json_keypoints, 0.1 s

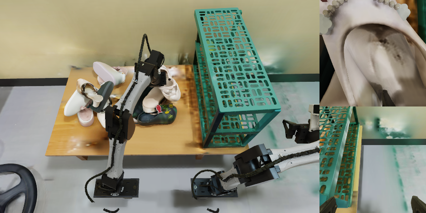R 192 -510 304, 84 0 -55, 0 -100 1, 93. L 490 20 168, 39 -22 -89, -7 -98 21, 25. Camera -118 0 981, 50 2 -87, 0 -100 -2
{"right": {"points": [92.0, -509.5, 369.4, 192.3, -453.3, 303.2, 192.7, -566.5, 304.5]}, "left": {"points": [443.4, 45.7, 275.1, 488.8, -2.4, 172.5, 491.7, 41.5, 163.1]}}

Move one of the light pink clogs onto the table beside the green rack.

{"right": {"points": [92.0, -509.5, 369.4, 192.3, -453.3, 303.2, 192.8, -566.4, 304.5]}, "left": {"points": [453.7, 3.8, 281.5, 512.8, -35.5, 184.1, 517.2, -16.2, 181.1]}}
